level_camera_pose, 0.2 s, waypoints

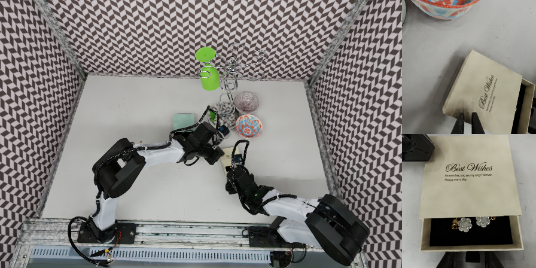R 158 948 331, -13 75 65, 98 0 18, 30. L 101 911 413, 65 73 21, 55 -27 -79, 9. Camera 962, 2 88 48, 100 -2 0
R539737333487575565598500518030 L525728353565573521555473421009

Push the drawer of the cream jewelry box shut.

R537736337485573566598502521030 L523734350561578516556472422009
